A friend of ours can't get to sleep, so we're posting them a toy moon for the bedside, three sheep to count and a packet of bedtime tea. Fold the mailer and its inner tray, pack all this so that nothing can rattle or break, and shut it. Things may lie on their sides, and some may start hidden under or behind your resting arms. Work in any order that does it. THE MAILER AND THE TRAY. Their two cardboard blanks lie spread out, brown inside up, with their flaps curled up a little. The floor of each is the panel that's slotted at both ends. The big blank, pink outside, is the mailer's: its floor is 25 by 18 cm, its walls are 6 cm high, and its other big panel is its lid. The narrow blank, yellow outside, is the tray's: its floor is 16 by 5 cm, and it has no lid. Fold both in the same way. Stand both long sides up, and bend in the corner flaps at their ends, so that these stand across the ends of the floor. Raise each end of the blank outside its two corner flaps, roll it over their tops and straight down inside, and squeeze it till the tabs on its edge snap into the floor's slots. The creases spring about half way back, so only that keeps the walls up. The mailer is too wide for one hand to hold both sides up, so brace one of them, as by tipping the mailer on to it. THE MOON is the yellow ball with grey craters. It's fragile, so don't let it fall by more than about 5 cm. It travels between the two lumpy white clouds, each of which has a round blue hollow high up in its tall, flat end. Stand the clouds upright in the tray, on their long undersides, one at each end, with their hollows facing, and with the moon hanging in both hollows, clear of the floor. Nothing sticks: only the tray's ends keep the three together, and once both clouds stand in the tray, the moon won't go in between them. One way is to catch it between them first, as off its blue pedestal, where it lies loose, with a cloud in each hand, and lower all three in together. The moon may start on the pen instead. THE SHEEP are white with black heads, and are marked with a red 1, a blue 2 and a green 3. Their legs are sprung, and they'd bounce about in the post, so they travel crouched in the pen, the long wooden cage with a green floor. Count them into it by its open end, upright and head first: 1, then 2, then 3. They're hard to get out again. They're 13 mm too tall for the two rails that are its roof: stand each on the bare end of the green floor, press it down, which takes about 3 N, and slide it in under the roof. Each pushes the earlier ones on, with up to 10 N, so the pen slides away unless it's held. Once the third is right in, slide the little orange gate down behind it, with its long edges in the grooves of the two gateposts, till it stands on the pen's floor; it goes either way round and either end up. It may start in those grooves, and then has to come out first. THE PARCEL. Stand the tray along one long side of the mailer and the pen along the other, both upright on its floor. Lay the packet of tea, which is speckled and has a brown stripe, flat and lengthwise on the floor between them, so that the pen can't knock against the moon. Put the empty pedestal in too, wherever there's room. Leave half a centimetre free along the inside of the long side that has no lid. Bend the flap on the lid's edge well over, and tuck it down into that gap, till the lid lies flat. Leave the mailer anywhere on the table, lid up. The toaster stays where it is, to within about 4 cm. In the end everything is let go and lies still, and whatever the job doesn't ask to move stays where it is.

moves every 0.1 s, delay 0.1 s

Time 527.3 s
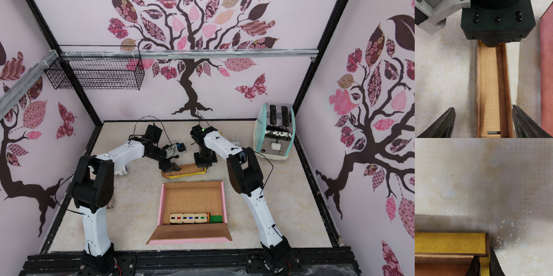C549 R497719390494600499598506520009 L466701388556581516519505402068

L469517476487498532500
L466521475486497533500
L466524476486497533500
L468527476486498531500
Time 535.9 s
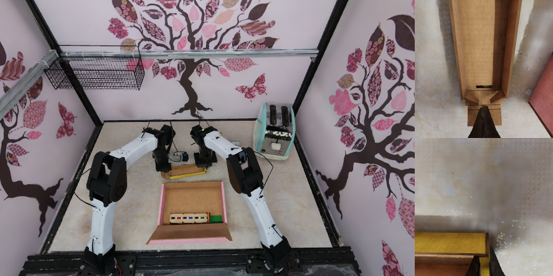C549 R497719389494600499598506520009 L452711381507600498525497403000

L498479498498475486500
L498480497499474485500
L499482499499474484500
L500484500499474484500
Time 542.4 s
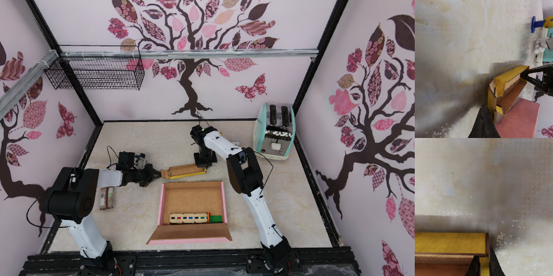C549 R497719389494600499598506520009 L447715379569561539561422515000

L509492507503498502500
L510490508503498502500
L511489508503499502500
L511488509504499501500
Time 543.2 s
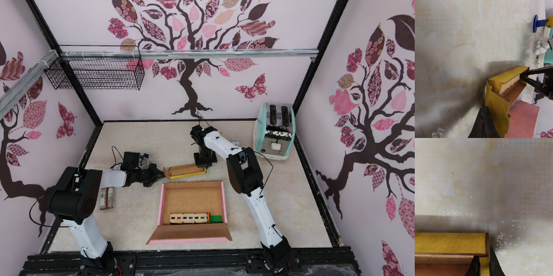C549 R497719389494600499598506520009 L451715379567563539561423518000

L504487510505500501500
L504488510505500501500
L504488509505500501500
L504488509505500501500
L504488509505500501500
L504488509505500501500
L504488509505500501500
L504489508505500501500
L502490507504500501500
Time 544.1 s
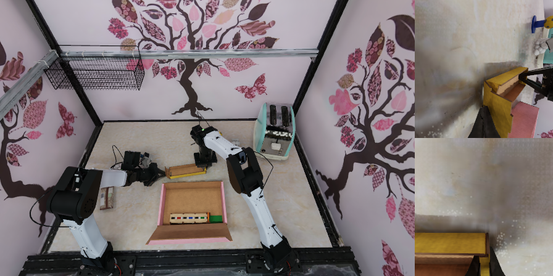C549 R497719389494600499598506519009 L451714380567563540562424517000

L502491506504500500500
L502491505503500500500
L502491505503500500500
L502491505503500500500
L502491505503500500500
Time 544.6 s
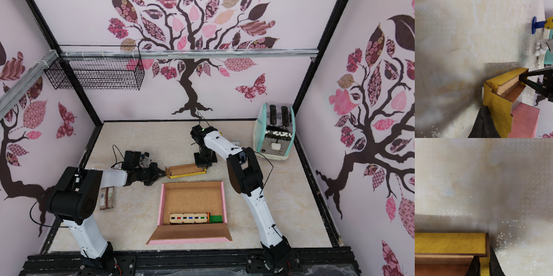C549 R497719389494600499598506519009 L451714380566563540563424517000

L502491505503500499500
L502491505503500499500
L502492504503500499500
L502491504504501499500
L502492504504501499500
L502492504504501500500
L502492504504501500500
L502491505504501500500
L502489505504501499500
L503486504504501499500
L502489504504501500500
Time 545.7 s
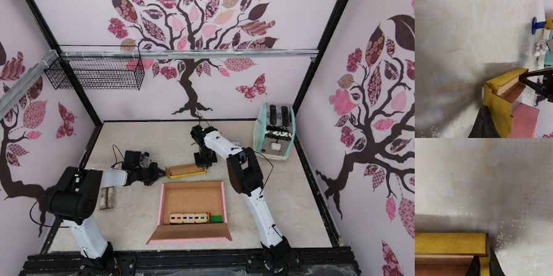C549 R497719389494600499598506520009 L451714380566563540563424517000

L502493504503501500500
L502495505503501499500
L502494505503501499500
L502494505504501499500
L502494505503501499500
L502494505504501499500
L502494505503501499500
L502494505503501499500
L502494505503501499500
L502494505504501499500
L502494505504501499500
L502495505503501499500
L502494505503501499500
L502494505503501499500
L502495505503501499500
L502495505503501499500
L502495504503501499500
L502495504503501499500
L502495505503501499500
L502495504503501499500
L502495505503501499500
L502495504503501499500
L502495504503501499500
L502495504503501499500
L502495504503501499500
L502495504503501499500
L502495504503501499500
L503496505503501500528
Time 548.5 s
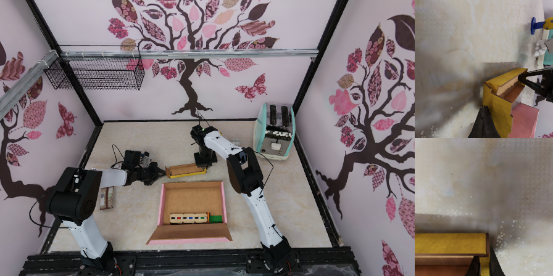C549 R497719389494600499598506519009 L451713381566563541563424516000

L505497504503501500528
L506499502502501500521
L506504498
L505510495496499501500
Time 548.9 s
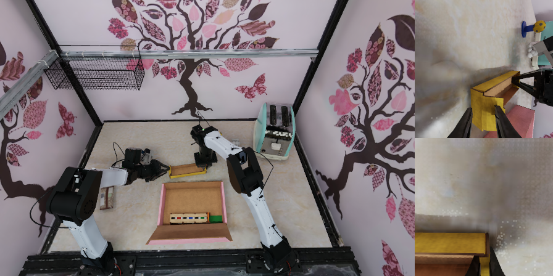C549 R497719389494600499598506519009 L453710383567559544562422510028

L504512494495499501500
L503514494494498501500
L502516494494498502500
L501517495493498502500
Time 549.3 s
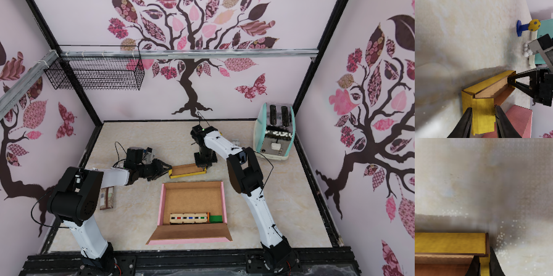C549 R497719389494600499598506519009 L455709384568558544561421509028

L503518495494498502500
L502518495494498502500
L500518494494498502500
L499517493494499502500
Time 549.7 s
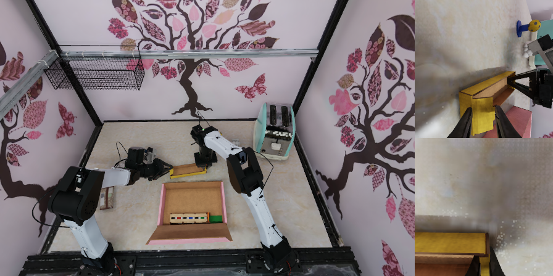C549 R497719390495600499598505519009 L456709384568558544561421509028

L499517493494499502500
L499517493494499502500
L499517493494499502500
L499517493494499502500
L499517493494499502500
L499516493494499502500
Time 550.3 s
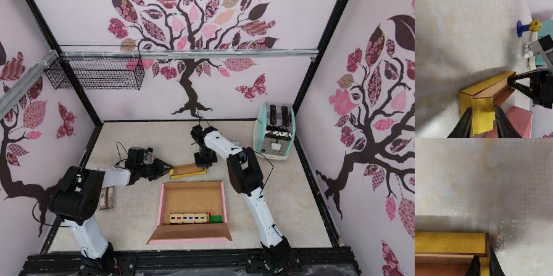C549 R497719390495600499598505519009 L456710384568559544561422510028

L499514493495499502500
L499513493495499502500
L498513493495499502500
L498512493495499502500
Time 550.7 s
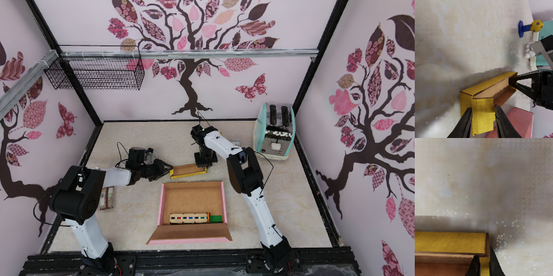C549 R497719390495600499598505519009 L456710384568559544561422510028

L498512493495500502500
L498512493495500502500
L498512493495500502500
L498512493495500502500
L498512493495500502500
L496513493495500502495
L494514492495500502495
L494514492495500502500
L495513492495500501500
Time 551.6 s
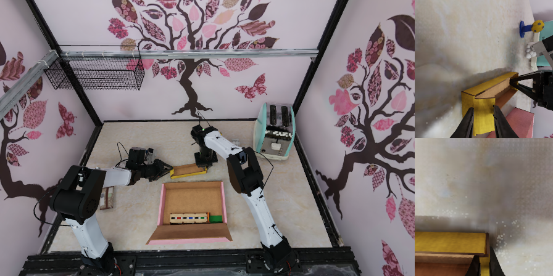C549 R497719390496600499598504519009 L456711384567559544561422511024

L495513492495500501500
L495511492496500501500
L495507493497500501500
L495507493497500501500
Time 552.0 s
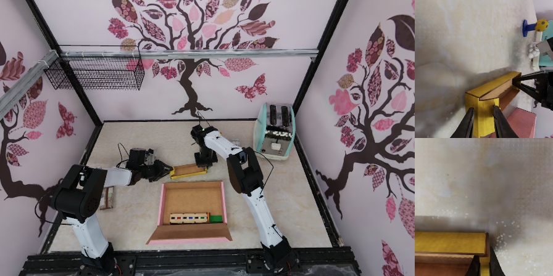C549 R497719390496600499598504520009 L456712384567560544562422512024

L495507493497500501500
L495507493497500501500
L495507493497500501500
L495507493497500501500
L496507493497500501500
L498505493
L499503495
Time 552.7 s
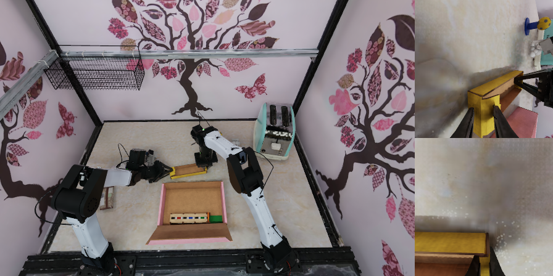C549 R497719390495600499598505520009 L456713383567561543562423512024

L499502496
L498502497
L498502497
L499502497
L499502497
L499502497
L499502497
L499502497
L499502497
L499502497
L499501497
L499501498
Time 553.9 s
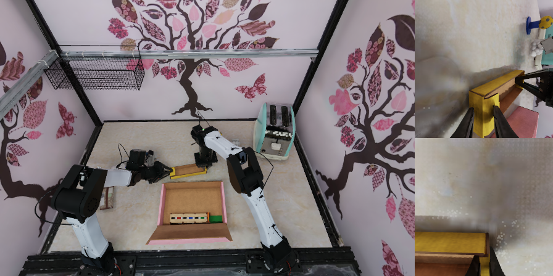C549 R497719389495600499598505520009 L456714382567561542562423513024

hold
hold
hold
L500501499496502505500
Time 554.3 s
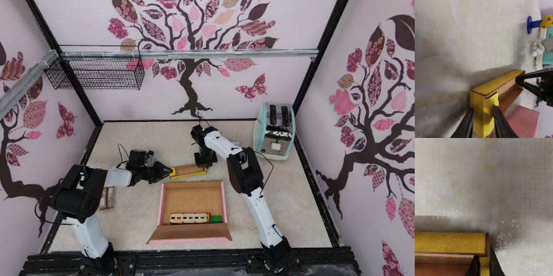C549 R497719389495600499598506520009 L456714382567561542562423513024

L502501499492505510500
L502500501490507515500
L502501502490507518500
L502505499489506520500
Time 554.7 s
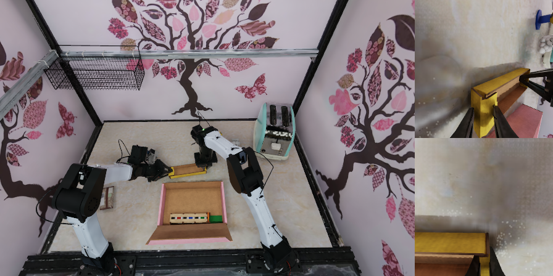C549 R497719389494600499598506518009 L456714383562571533571431516024

L502506498489506521500
L502506498489505521500
L502505498489505521500
L501505498489504522500
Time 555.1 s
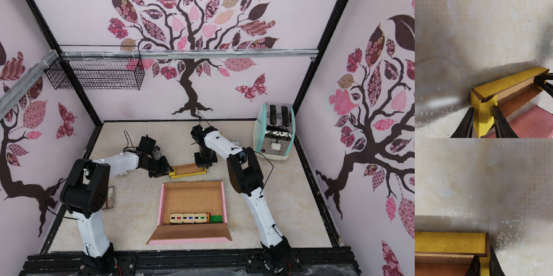C549 R497719389494600499598506518009 L457715383546587519585450519024

L501505498489504522500
L501505499489503522500
L501505499489502522500
L500503499493501516500
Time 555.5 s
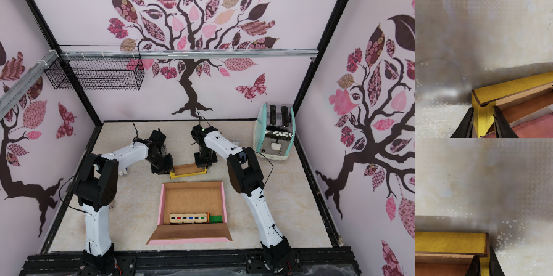C549 R497719389495600499598506518009 L457716383530595508593469521024

L500502498496501510500
L500501499499500505500
L500500501500499503500
L500500503
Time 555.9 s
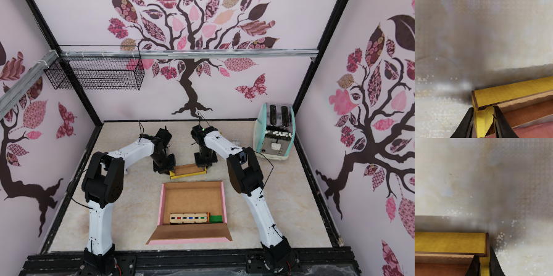C549 R497719389494600499598506520009 L457716382524597504595475520024

L501500503
L501500503
L501500503
L501500503
L501500503
L501500503
L501500503
L501500503
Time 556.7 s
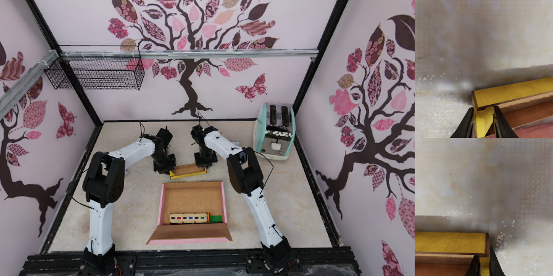C549 R497719389494600499598506520009 L458716382523597504595477520024

L501500503
L501499503
L501499502
hold
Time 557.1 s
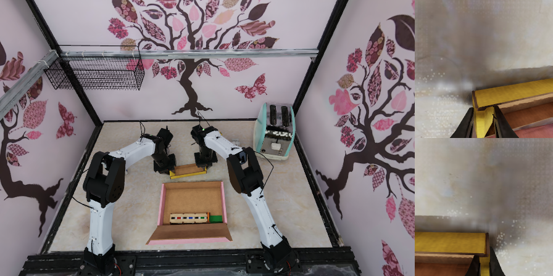C549 R497719389495600499598506519009 L457716383522597504595477521024

hold
L498501500499500505477
L495502499498500510477
L495502499497500513489
L494501498497499515492
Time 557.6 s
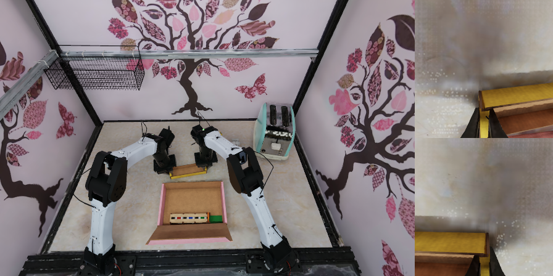C549 R497719390495600499598505519009 L456717382511599501597489520009

L494500499497498510492
L495500498498498506493
L495500499499498503493
L496500499
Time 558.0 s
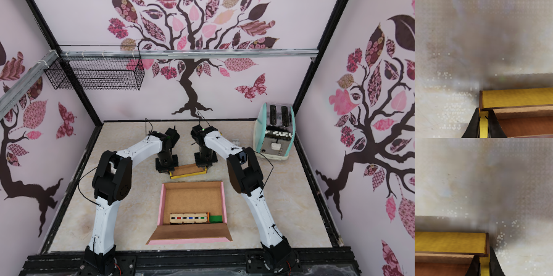C549 R497719390495600499598505519009 L456717382505600500598495520009

L496500499
L496501499
L496501499
L496501499
L496500499
L497501499
L497500499
L497500500
L496500500
L497500500
L497500500
L496500500
L497500500
L497500500
L496500500
L497501500
L497501500
L496501500
L496501500
L497500500
L497501500
R500500500500500500540 L498500500500499500540
R501500500500500500540 L499500500500500500540
R502480500500500499540 L499480500500500500540
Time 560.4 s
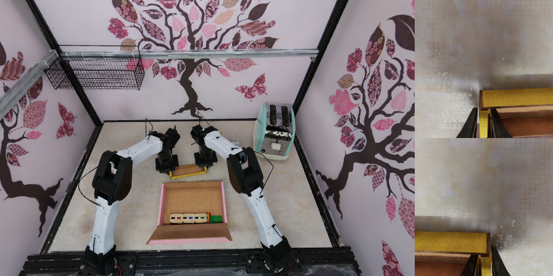C549 R495718389492600498598509520042 L456717382505600500598496521043

R505459500501500497524 L499459500500500500540
R510452503504501496511 L494449500503500501537
R512455505508502496500 L487449496505499502523
R519468506513504495500 L471461491510498505507
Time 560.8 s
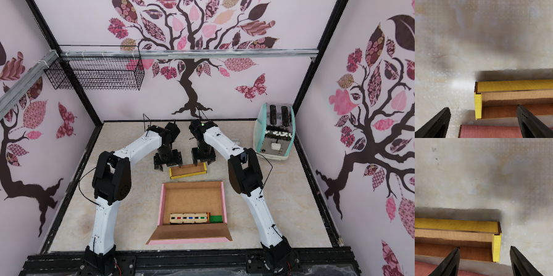C549 R494710390490600500597509520060 L456708384504600503598495521086

R521466514520506496500 L460466492517497506500
R522465525528507498500 L453473495523496507500
R519465538533508500500 L451478506528496507500
R519470543536508500500 L452482514531496507500
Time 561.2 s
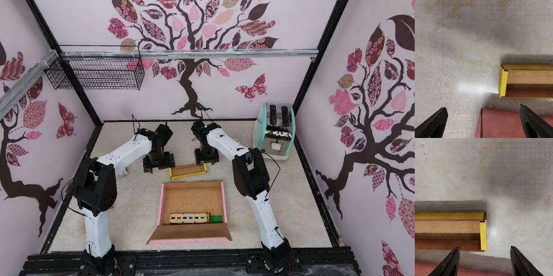C549 R499707390494599513598504518060 L444702377496599515597500524086

R518474545536509500500 L453483518532496508500
R518474545536509501500 L454482518532497508500
R516470546538509501500 L454479519533497508500
R516466547539510502500 L454477518534497508500
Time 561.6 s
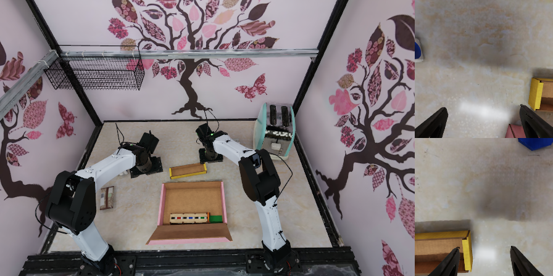C549 R505710398495592539599500513060 L428702376486591539596502529086

R516463547539510502500 L454476518534497509500
R516461547540510502500 L454475518534497509500
R517460546540510502500 L454474518534497509500
R518458545540510502500 L453472517535497509500
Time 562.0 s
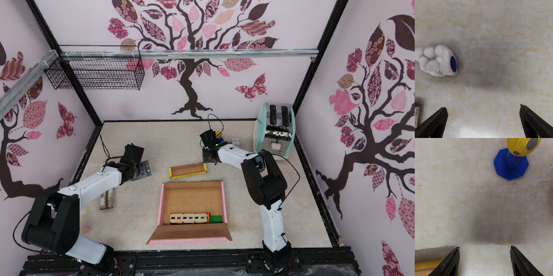C549 R508711405497579561600498507060 L414702375477578559594502534086

R519456545540510502500 L454470517535497510500
R518455545541510503500 L456469517536497510500
R518457543539510503500 L461468517535497510500
R514461535532509502500 L472468517530499509500
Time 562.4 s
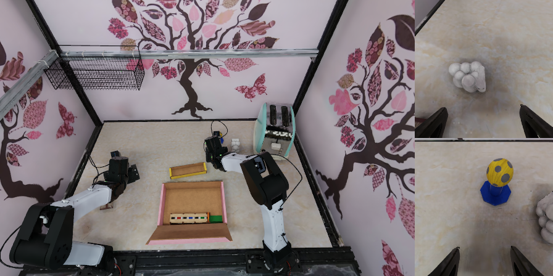C549 R512708414498559581600500502060 L401703375469561573592501538086

R512471530525508501500 L482473518524500507500
R512481524519507500500 L488480517518501505500
R513487521515507500500 L490491512513501503500
R513491517511507500500 L492493508510501503500
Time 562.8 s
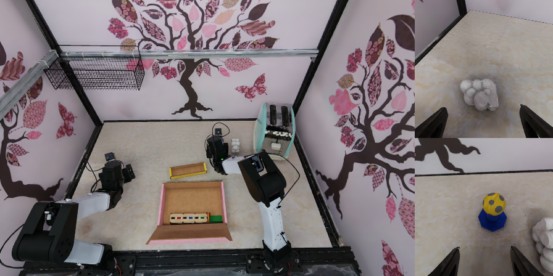C549 R512707419499549587600501501060 L397703378466551579592500539086

R512492515509506499500 L496489507509501502500
R510490514508506499500 L498487506509502502500
R509489514508505500500 L498488505508501501500
R509488515508505500500 L498491503506501501500
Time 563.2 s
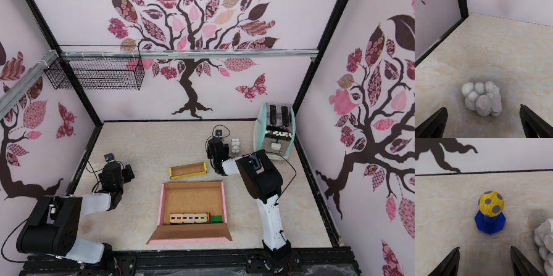C549 R513711421500548588600500500060 L397703380466548581592500539086

R508486516509505500500 L498493503505501501500
R507484516509505500500 L498492502505501501500
R506482514508505500500 L498491502505501501500
R506480512508505501500 L498490502505501501500
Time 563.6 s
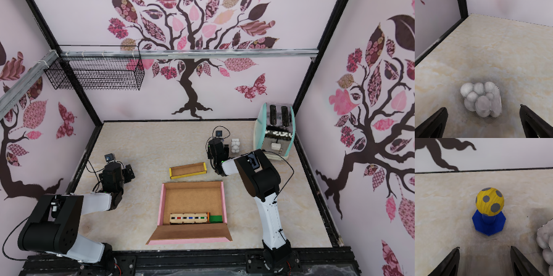C549 R513712422500547588600500500060 L397703380466548581592500539086

R507479511508505501500 L498490502505501501500
R507481510507505500500 L498490502505501501500
R507481510507505500500 L498490502505501501500
R507481510507505500500 L498490502505501501500
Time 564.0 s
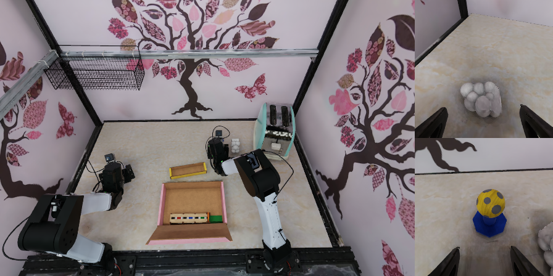C549 R513712422500547588600500500060 L397703380466548581592500539086

R507481510507505500500 L498491501505501501500
R507481510507505500500 L498493501504501501500
R507481510507505500500 L499493501503501501500
R507483509507504500500 L500494502
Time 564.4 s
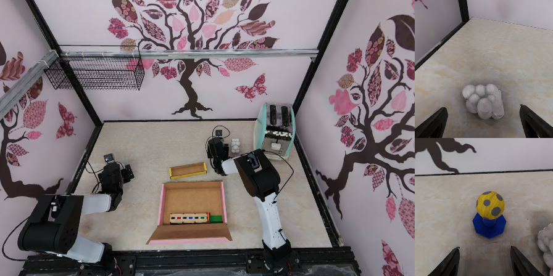C549 R514710424501544590600500498060 L396702380465545582592500539086

R506488506505503500500 L500495501
R504493503503502500500 L500496501
R502496501 L500496500
R501497501 L500496500
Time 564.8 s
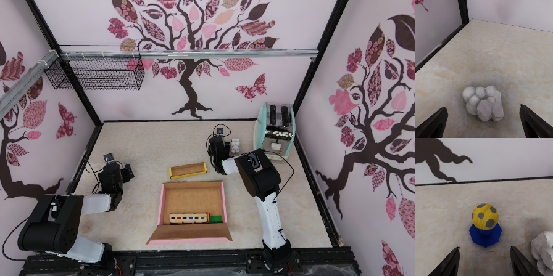C549 R515708425503542591600500496060 L396702380465545582592500539086

R501497500 L500497500
R501497500 L500497500
R500497500 L500497500
R500497500 L500497500
R501497500 L500497500
R500497500 L500497500
R500498500 L500497500
R500497500 L500497500
R500497500 L500497500
R500497500 L500497500
R500498500 L500498500
R500497500
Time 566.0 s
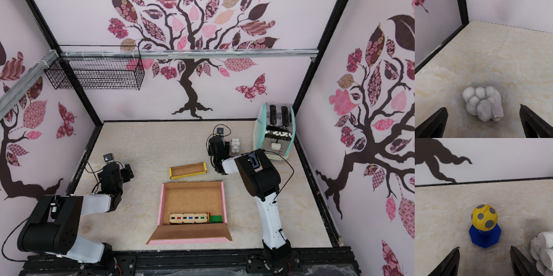C549 R515708425503542591600500496060 L396701380466544583592500539086

R500498500
R500498500
R500502506500500500486 L497506505
R501506512500500500486 L494512509
R501511517500500500491 L493519513
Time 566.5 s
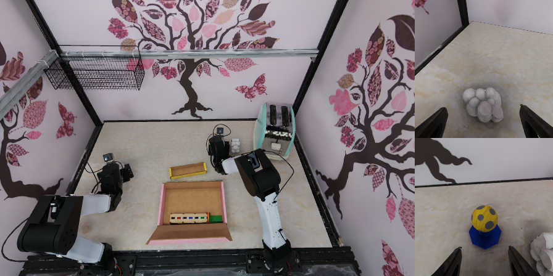C549 R515708427504541591600501495047 L395703381465544583592500539086

R502516517 L493521515
R501517515 L495515518
R499514513 L496508519503501500500
R497508509 L498501518504501500500
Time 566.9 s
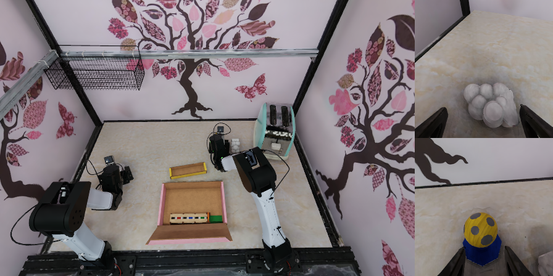C549 R516712432506541591600500494046 L392711383465547581592501539086

R497506508 L499501516504501500500
R497505507 L499503514503501500500
R497507508 L498506513
R498507505 L499504511
